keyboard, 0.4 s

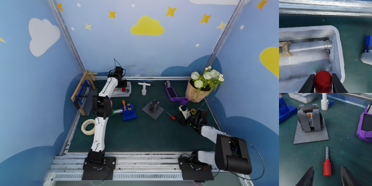R 296 781 449, -56 48 68, 77 0 64, 44. L -141 753 729, 14 86 50, 99 -14 -3, 31. Camera 870, 0 76 65, 100 0 0

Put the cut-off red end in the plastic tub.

R> x1 L> a4 f34 w8 x2
